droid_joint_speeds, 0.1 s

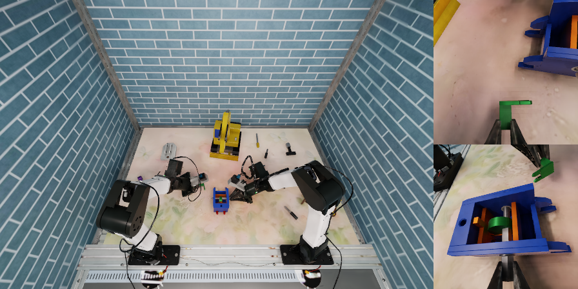R joints 29 110 46 0 -54 -40, 237 -20 32, -17 83 -52, 96 2 -29, 13. L joints -13 91 37 -6 31 58, 298 148 40, 31 -60 -74, -95 -24 -20, 11. Camera -130 62 874, 64 -1 -77, 0 -100 1

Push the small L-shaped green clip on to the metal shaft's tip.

[0.00, 0.00, 0.00, 0.00, 0.00, 0.00, 0.99, -0.14, 0.12, 0.18, -0.20, 0.09, 0.26, 1.00]
